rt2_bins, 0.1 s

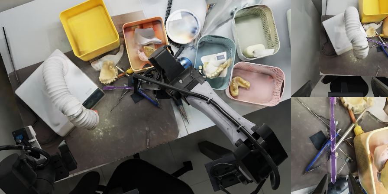R 358 -47 63, 17 31 -93, 95 -31 7, 30. L 268 274 306, 47 -1 -88, 3 -100 2, 92. Camera 270 16 1163, 5 -2 -100, -34 -94 0

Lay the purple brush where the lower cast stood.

0 128 128 128 128 128 128 174 128 128 128 128 128 128 0
